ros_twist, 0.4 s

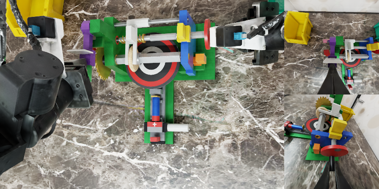R 453 -143 77, 12 86 -49, 97 1 26, 13. L 386 97 184, 58 0 -81, 0 -100 1, 0. Camera 299 -189 692, 7 32 -95, 3 -95 -32

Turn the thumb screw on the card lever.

right_twist: {linear: {x: 0.037, y: 0.001, z: 0.016}, angular: {x: 0.00, y: 0.00, z: 0.00}}
right_gripper: {position: 0.000}
left_twist: {linear: {x: 0.000, y: 0.000, z: 0.000}, angular: {x: 0.00, y: 0.00, z: 0.00}}
left_gripper: {position: 0.000}
